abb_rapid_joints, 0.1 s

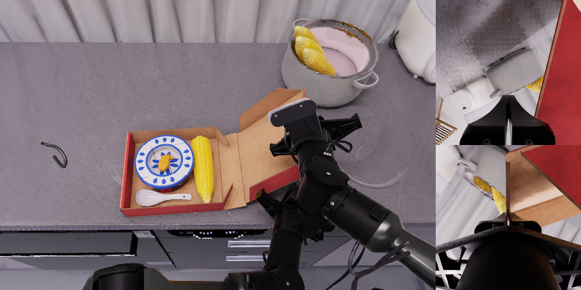R joints 42 75 -57 -67 53 52, 350 -202 221, 88 -22 -42, -4 85 -52, 2. L joints -83 123 -85 88 58 -90, 246 -177 99, 90 -31 -29, 42 79 46, 0. Camera -8 -2 711, 52 -2 -85, -3 -100 0
T_ROB_R: MoveAbsJ [42.0,74.9,-56.6,-67.2,52.7,52.1], vmax, fine, tool0;
T_ROB_R: g_MoveTo 2.4;
T_ROB_L: MoveAbsJ [-82.7,123.5,-85.2,87.6,57.6,-89.9], vmax, fine, tool0;
T_ROB_L: g_MoveTo 0.0;

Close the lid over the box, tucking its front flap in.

T_ROB_R: g_MoveTo 0.0;
T_ROB_L: MoveAbsJ [-81.5,128.2,-88.9,88.6,63.2,-91.4], vmax, fine, tool0;
